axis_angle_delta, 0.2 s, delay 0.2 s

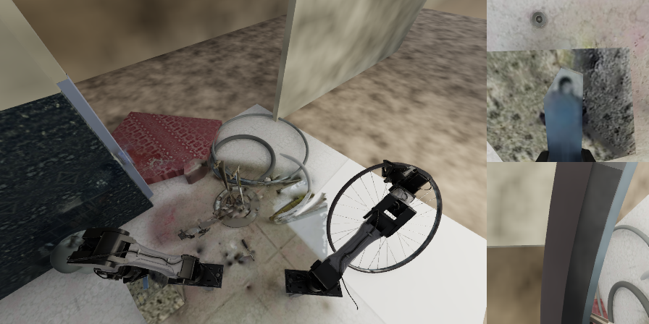R 537 -651 502, 99 7 -16, -15 -7 -99, 19. L 12 507 253, 9 3 -100, 43 -90 1, 21. Camera -120 32 1276, 62 4 -78, 6 -100 0

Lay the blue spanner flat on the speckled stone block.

right position: -0.4 2.6 -2.0; rotation: 0.19 0.61 0.77 6.5; gripper: 0.0
left position: -3.2 3.5 -3.1; rotation: 0.69 -0.13 0.71 7.9; gripper: 0.0
